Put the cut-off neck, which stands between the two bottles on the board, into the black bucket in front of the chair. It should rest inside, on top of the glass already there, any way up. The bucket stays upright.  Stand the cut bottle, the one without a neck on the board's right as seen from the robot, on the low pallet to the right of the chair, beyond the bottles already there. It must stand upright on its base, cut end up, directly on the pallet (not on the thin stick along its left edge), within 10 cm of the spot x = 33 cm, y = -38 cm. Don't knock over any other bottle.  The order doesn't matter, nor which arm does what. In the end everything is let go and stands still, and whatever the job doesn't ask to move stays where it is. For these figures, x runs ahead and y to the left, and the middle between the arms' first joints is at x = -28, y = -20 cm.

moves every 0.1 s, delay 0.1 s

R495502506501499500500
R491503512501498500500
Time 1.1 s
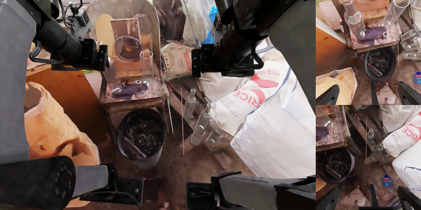C553 R537567328503588547600499495092 L450565337502587549600501494092

R482507523502496501500
R477509533504495501500
R476508535505494501500
R474507537506494502500
R473507538507494502500
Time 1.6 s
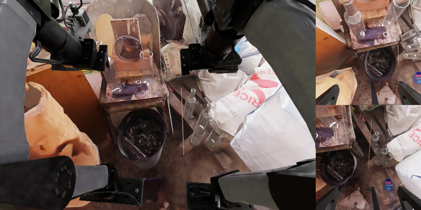C553 R530570336500588547600499501092 L450565337502587549600501494092

R471507540507493502500
R470507541508493502500
R470507542508492502500
R469504542508492502500
R469503543508491502500
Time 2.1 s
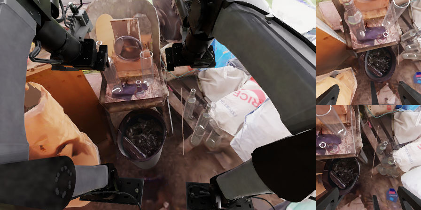C553 R520576349496587550600500508092 L450565337502587549600501494092

R467500544509491503500
R467497544510490503500
R466496544510490503500
R465496544510490504500
R465497543510490504500
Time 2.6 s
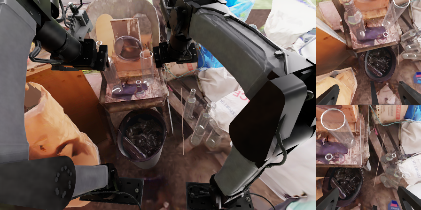C553 R510582363491585553599500517092 L450565337502587549600501494092

R465499542509490504500
R464500542509490503500
R465500541509491503500
R474497529507493503500
R477498524506494503500
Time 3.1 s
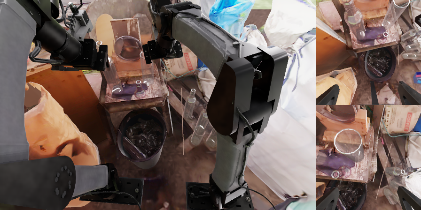C553 R500587377485582556597500525092 L450565337502587549600501494092

R479498522506495503500
R478499523506496503500
R479502520505496502500
R481501518504496502500
R484498516505497502500
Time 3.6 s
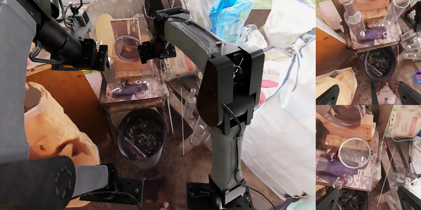C553 R494591382483581557596500528092 L450565337502587549600501494092

R486496515505497502500
R487496513505497502500
R487497513504498502500
R487498513504498502500
R487498513504498502500
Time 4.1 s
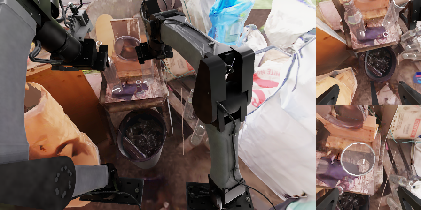C553 R492592385483580557596500529092 L450565337502587549600501494092

R490497511504498502500
R491494509504498502500
R492492509504499502500
R493493508504499502500
R493493508504499502500
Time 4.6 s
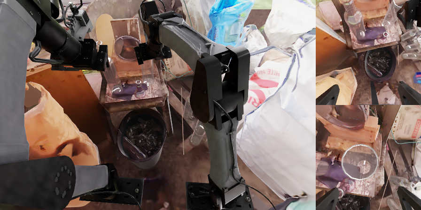C553 R491593386482580557596500529092 L450565337502587549600501494092

R493494507503499502500
R494495507503499501500
R495496505
R498499502
hold
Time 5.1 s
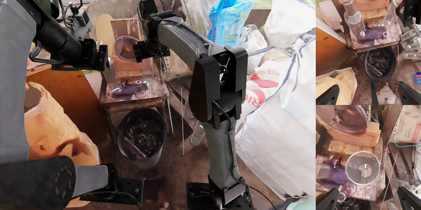C553 R489592388481578559595501530092 L450565337502587549600501494092

hold
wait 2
R496505503
R491509507
R487519515
R486526521
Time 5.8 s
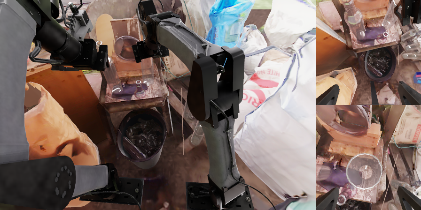C553 R487593389480578560595500531092 L450565337502587549600501494092

R490526520
R494522518
R497512513
R498503511
R499498507502500501493
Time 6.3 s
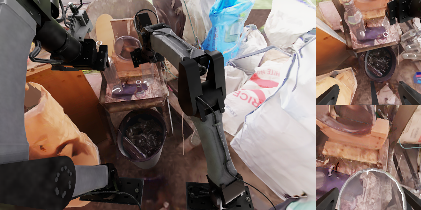C553 R483604395481579558595500531092 L450565337502587549600501494092

R500497505501500501493
R501499503501500501486
R500500502500500501486
R500501500500500500486
R500502499499500500486
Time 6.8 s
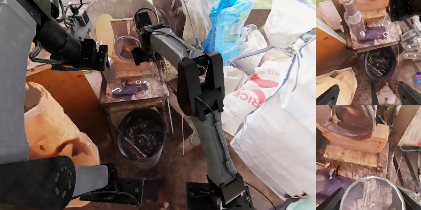C553 R483603397480578560595500531072 L450565337502587549600501494092

R500502499499500500486
R501503499499500500486
R501503499499500500486
R500502499499500500493
R500502499499500500493
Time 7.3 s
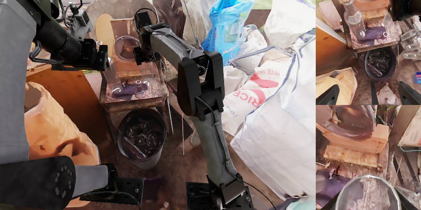C553 R483603397480577560595500531062 L450565337502587549600501494092

R500495499499500500493
R500488499
R506474496
R512461493
R512462493
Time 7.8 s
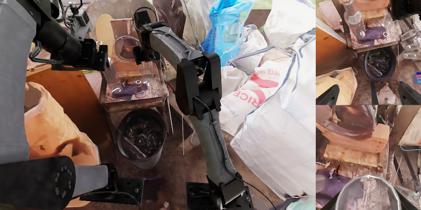C553 R483602397480579558595500532062 L450565337502587549600501494092

R511465497503501501490
R509474501504501501490
R508478501504501501490
R507476503505501502490
R506475504506501502490
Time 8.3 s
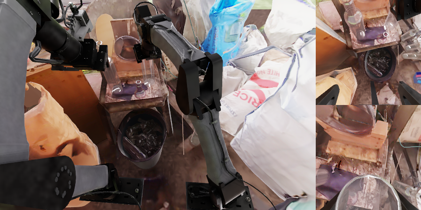C553 R484599394481581555595501532062 L450565337502587549600501494092

R506475504506501502490
R504476503506501502490
R501476502506500502490
R500477501505500502490
R499478501505500502490
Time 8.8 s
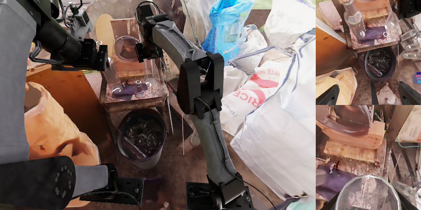C553 R486599395481581555595501532062 L450565337502587549600501494092

R499480501505500502490
R499486501503500501490
R499494501
R499502502
R500508500
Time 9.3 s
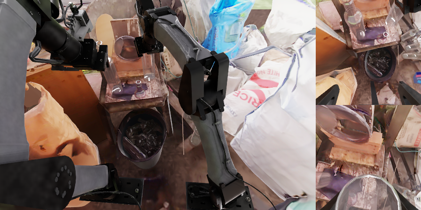C553 R485592395479578560595501532062 L450565337502587549600501494092

R500509500
R500509500
R499509500
R499508500
R499508500
R499508500
R499508500
R505508501
R511508502499501499490
R526508504499502499490
R540508506499504500490
R539497507501504501490
R541481508505503502490
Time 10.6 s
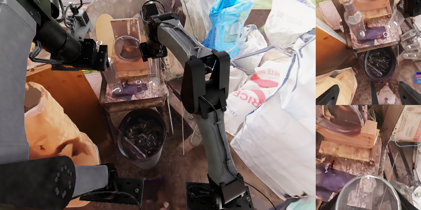C553 R493600396483582555596500529062 L450565337502587549600501494092

R538470509508502503490
R538471506508501504490
R526476504506500504490
R529482505505500503490
R531486505504500503490
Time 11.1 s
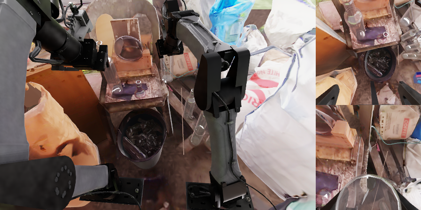C553 R509598399487581557597499524062 L450565337502587549600501494092

R536487505504501503490
R529485503504501502490
R531482504505501502490
R531481504505500502490
R536481504505500503490
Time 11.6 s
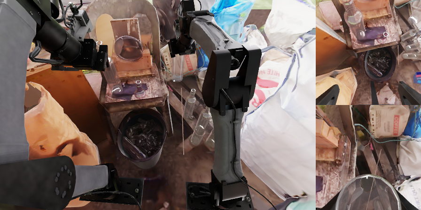C553 R523600402489582557598500520062 L450565337502587549600501494092

R529481503505500503490
R531484505505501502490
R530488507505501502490
R530490509505501503490
R532498514505502503490
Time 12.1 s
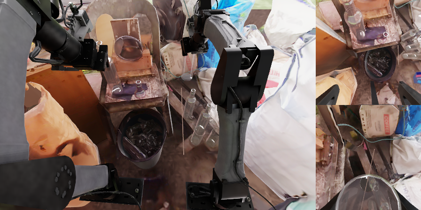C553 R537599403491581557599500516062 L450565337502587549600501494092

R533507519505503502490
R529514523505504502490
R524526527504504502490
R521536528502504502490
R521540529502504502490
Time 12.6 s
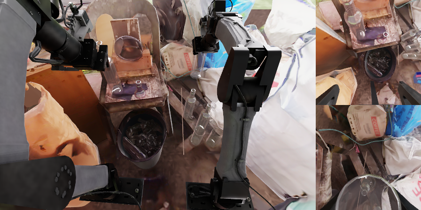C553 R550603408495580560600499509062 L450565337502587549600501494092

R516528523502503502490
R514526522503504502490
R514526523504504502490
R514532526505504502490
R513542526504504502490
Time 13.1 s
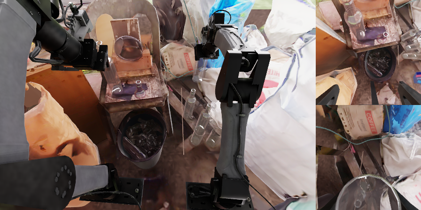C553 R556615414497580560600500506062 L450565337502587549600501494092

R511548523503503502490
R509549522503503502490
R507532518503503502490
R506530518504502502490
R506531519504502502490
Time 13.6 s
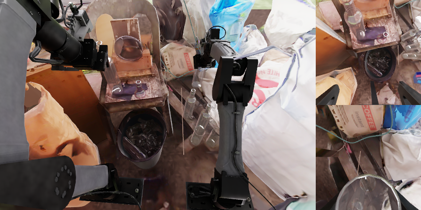C553 R558632419498581558600500504062 L450565337502587549600501494092

R506538522505502502490
R506533518504502502490
R505538513503502502490
R505540512502502502490
R505542515504502502490
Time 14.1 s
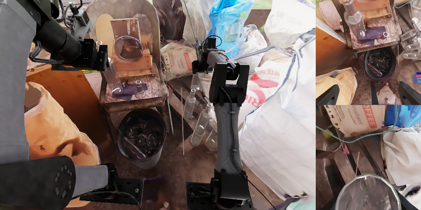C553 R558645423498580559600499504062 L450565337502587549600501494092

R505534513503502502490
R505537509503502502490
R505538508503502502490
R505542509504502502490
R504550508503502502490
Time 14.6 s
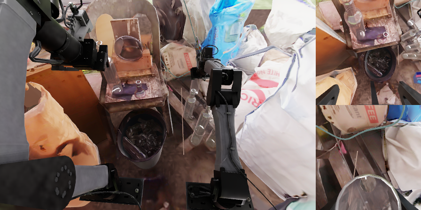C553 R559658425498580560600499504062 L450565337502587549600501494092

R504552505502502502490
R504546504502502502490
R504537504503502502490
R504528506504502502490
R504521508505502502490
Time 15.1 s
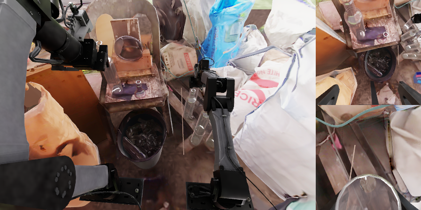C553 R559676425498581558600499504062 L450565337502587549600501494092

R504517508505502502490
R504517505504502502490
R503517503503502503490
R503518502502502503490
R503518502502502503490
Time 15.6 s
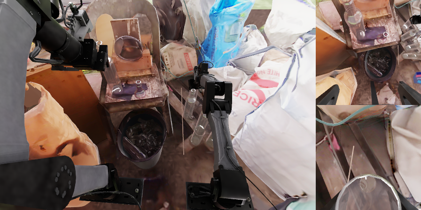C553 R559681426499580561600499504062 L450565337502587549600501494092

R503516502502502503490
R503516501501502503490
R503515501501502503490
R503513500501502503490
R502513497500502503490
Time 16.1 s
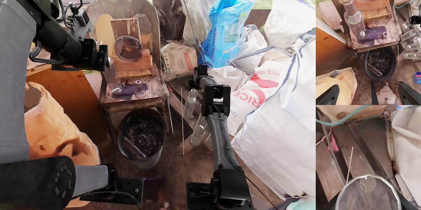C553 R559683428499578562600498504062 L450565337502587549600501494092

R502513496499502503490
R502513496499502503490
R502514496499502503490
R503513496500502503490
R502512497500502503490
R502508498
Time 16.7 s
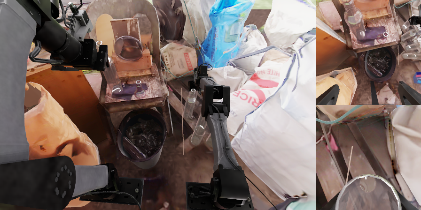C553 R560684427499579562600499503062 L450565337502587549600501494092

R500506498
R498506498
R497506497
R497506497
R497506496
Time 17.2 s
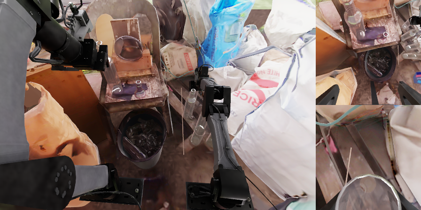C553 R561685428499577563600501501062 L450565337502587549600501494092

R498505496
R498505496
R498505496
R498505495
R498505495
R498504495497499500519 L504506503502500500500
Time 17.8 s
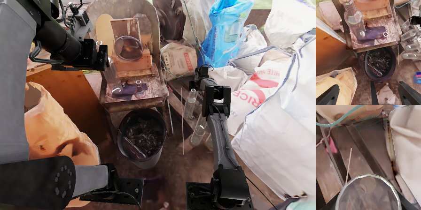C553 R561685428498577564600501501062 L450565337502587549600501494092

R498502495497499500519 L508512506503499500500
R498498495497499500513 L515521512507498500487
R499494494497500500500 L519522519512497501487
R500487497 L517519522515496501493
R501469501 L516516527517494501489
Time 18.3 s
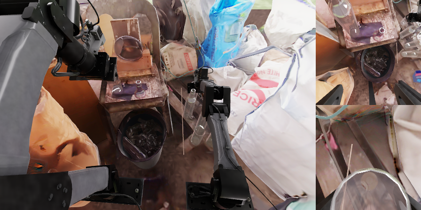C553 R560689425497579561600502502079 L456576338504588548600500492080

R501448508 L515516531519493501489
R502436510504500498500 L517518532519493500494
R502426512505500498500 L517518533520492500489
R502425509504500498500 L517515534521492500489
R501429504503500498500 L518514534522492499494
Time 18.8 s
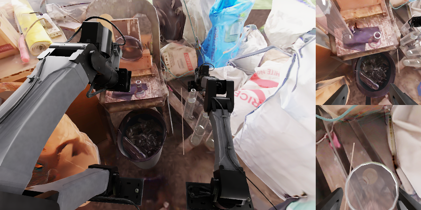C553 R559680424497580561600503502079 L465591343502582557600502494063

R500432499 L517512535521492499491
R499436494 L515510535521492498491
R499437492 L514511536520492498495
R499451491497500499500 L509506530516493499500
R498452487496500499500 L506508530513494499500
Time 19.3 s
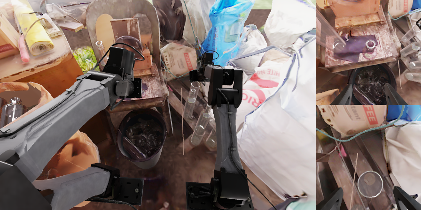C553 R559659425497576565600502502079 L472603351499574568600503498052

R497453481495500499500 L504509532512495498500
R497449476495500499500 L504518532511496499500
R498455482496500499500 L503513524509497499500
R497452480 L501504521509497499500
R496455473497500498500 L501496520509497498500
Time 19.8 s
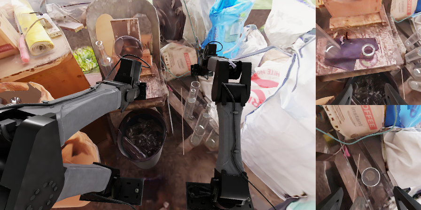C553 R559646422497576565600502503079 L474613358497570571600503501052

R495455464496500499500 L500500519508497499500
R496459474497500498500 L499502514505497499500
R497457477 L498499510505497500500
R496461477 L498496508505497500500
R496467472496501498500 L498496507504497500500
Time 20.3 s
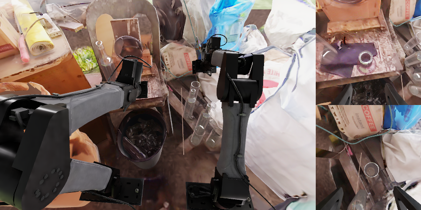C553 R558634414496576564600502503079 L475614361498568574600502501052

R497468475497501498500 L497497506504497500500
R499470478497501498500 L497497505503497500500
R500475480497501498500 L497498504503498500500
R500478482496501498500 L498499503
R499481482496501498500 L499500502
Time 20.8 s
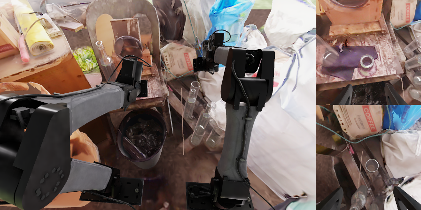C553 R557627409496576565600502503079 L475613362497565576600502502052

R499481482496501498500
R499480481496501498500
R499479482497501498500
R499480483497501498500
R500483485497501498500
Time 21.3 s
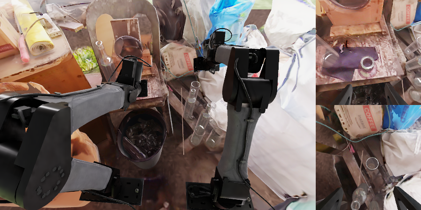C553 R557625407496576565600502503079 L475613363496565576600502503052

R500485487496501498500
R500487488496501498500
R500487488496501498500
R501486489497501498500
R500486489497501498500
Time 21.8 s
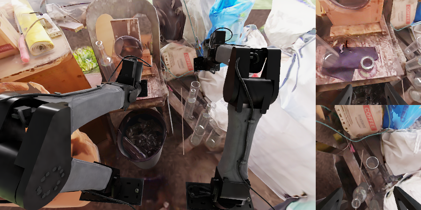C553 R557624406496577564600503503079 L475613363496565576600502503052

R501487491498501498500
R501491493498501498500
R501498495498501499500
R501504497497501499500
R501504499
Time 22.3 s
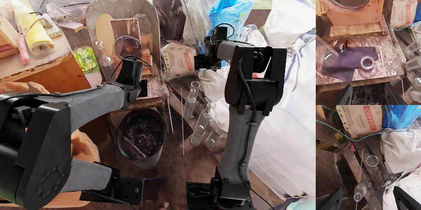C553 R556620403497578563600502503079 L475613363496565576600502503052

R501502500
R501500502
R501499503
R500499503
R500499503
R500500503
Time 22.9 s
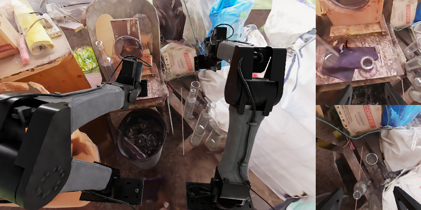C553 R557620403498579562600501502079 L475613363496565576600502503052

R500501502
R500502501
R500503501
R500503501
R500503501 L499506505
R500503500 L499513512
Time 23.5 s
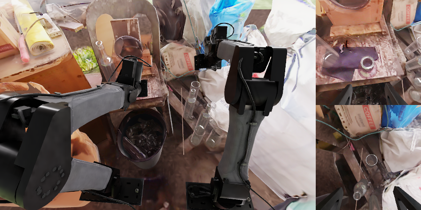C553 R557620403498578562600501502079 L475613363496565576600502503052

R500504500 L498522522
R500504500 L499525530
R500504500 L501514528504501498500
R500504500 L503504529506502498500
R500504500 L505496531508503498500
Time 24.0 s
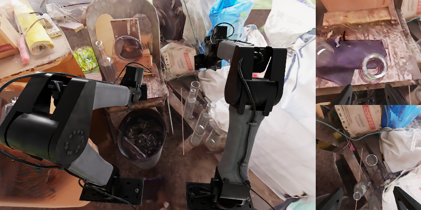C553 R557619403498578562600501502079 L472626367493570571600504506052

R500503500 L505494530508503498500
R500503500 L505495524507503498500
R500503500 L505492518506502498494
R500503500 L505488516506502499494
R500503500 L505488514505502499489
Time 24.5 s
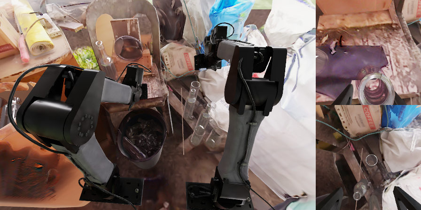C553 R557620403498578562600501502079 L472629372494568573600503505048

R500502500 L504488512505502499489
L504490511504502499489
L504491510504502499489
L503491509503502499489
L502494506503501500489
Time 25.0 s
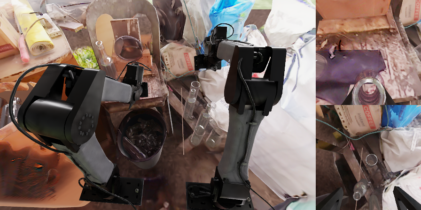C553 R557620403498578562600501502079 L473627374495567574600502504029

L501495504502501500489
L501495504502500500494
L501495504502500499494
L501489503502500499494
L502483501501500500504
